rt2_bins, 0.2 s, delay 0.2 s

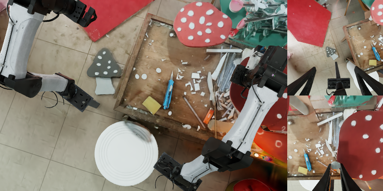R 445 -244 208, 24 11 -96, 25 -97 -5, 23. L 275 349 309, 44 -2 -90, -1 -100 2, 95. Camera 72 -66 1010, 12 9 -99, 60 -80 0

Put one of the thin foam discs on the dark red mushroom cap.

0 137 118 126 130 128 130 211 128 128 128 128 128 128 0
